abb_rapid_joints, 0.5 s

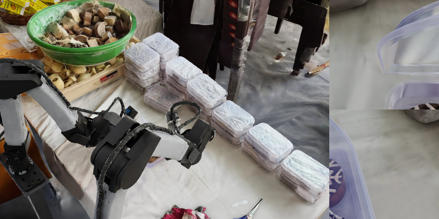R joints 5 107 61 -10 -48 -46, 402 -68 81, 30 78 -56, 93 -38 -2, 0. L joints -38 99 32 30 -29 -20, 356 62 40, 84 -3 -54, -5 -100 -1, 2. Camera -118 -596 917, 50 53 -68, 73 -68 0
T_ROB_R: MoveAbsJ [5.3,107.4,61.1,-9.7,-48.2,-46.1], vmax, fine, tool0;
T_ROB_R: g_MoveTo 0.0;
T_ROB_L: MoveAbsJ [-37.7,99.3,31.9,29.6,-29.4,-20.0], vmax, fine, tool0;
T_ROB_L: g_MoveTo 1.8;

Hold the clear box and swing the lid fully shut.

T_ROB_R: MoveAbsJ [6.0,103.4,57.3,-8.0,-47.7,-45.4], vmax, fine, tool0;
T_ROB_L: MoveAbsJ [-38.0,99.2,31.8,29.6,-29.4,-20.1], vmax, fine, tool0;
T_ROB_L: g_MoveTo 0.4;
